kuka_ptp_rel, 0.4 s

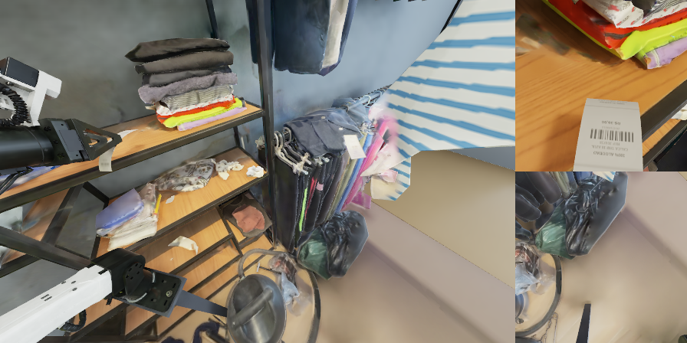R joints -13 76 98 -84 -6 -12, 271 -445 599, 47 0 -88, 1 -100 1, 94. L joints -4 35 70 -61 -6 -9, 188 401 649, 90 3 -42, 8 -99 10, 36. Camera -4 25 768, 71 23 -67, 21 -97 -11

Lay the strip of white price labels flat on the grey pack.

R: GRIP(94.0)
L: PTP_REL {A1 15.44, A2 5.02, A3 6.39, A4 -3.55, A5 4.39, A6 3.81}
L: GRIP(34.8)
